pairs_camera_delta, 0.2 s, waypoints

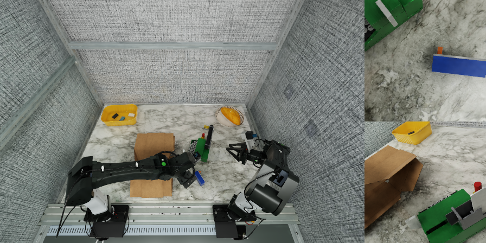R 239 130 761, -80 -25 54, 59 -36 72, 32. L 24 243 755, 40 29 87, 58 66 -48, 93. Camera 873, 0 -63 -78

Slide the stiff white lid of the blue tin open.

R: position x=+0 y=+0 z=+0 rotation rx=+0.3 ry=+0.2 rz=-0.1 grip=-1 | L: position x=+34 y=+20 z=+4 rotation rx=-0.3 ry=+3.0 rz=+1.0
